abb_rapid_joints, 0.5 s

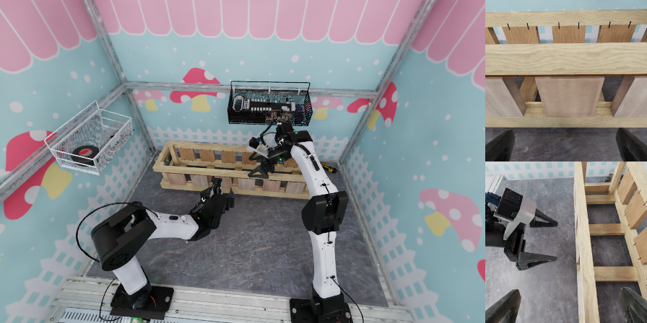R joints 16 130 139 -79 -52 -64, 429 -45 250, -1 82 -58, 100 0 -2, 93. L joints -44 98 42 34 -43 -15, 387 86 127, 96 1 -29, 1 -100 -1, 93. Camera -105 -41 824, 70 4 -72, 7 -100 1
T_ROB_R: MoveAbsJ [15.6,129.7,139.2,-79.1,-52.0,-64.0], vmax, fine, tool0;
T_ROB_R: g_MoveTo 92.9;
T_ROB_L: MoveAbsJ [-44.2,98.5,42.4,34.1,-42.6,-15.0], vmax, fine, tool0;
T_ROB_L: g_MoveTo 92.8;

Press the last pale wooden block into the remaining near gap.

Stop;
